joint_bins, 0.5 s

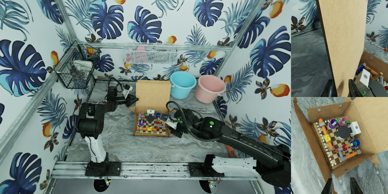R joints 57 64 60 -48 12 -17, 191 -73 225, 49 40 -77, 85 -42 31, 28. L joints 3 107 58 20 61 7, 431 133 163, 37 -89 -25, -84 -44 33, 25. Camera -135 84 854, 64 -2 -76, 0 -100 3

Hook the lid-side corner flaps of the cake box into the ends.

94 123 149 106 120 153 78 141 108 129 69 124 150 72
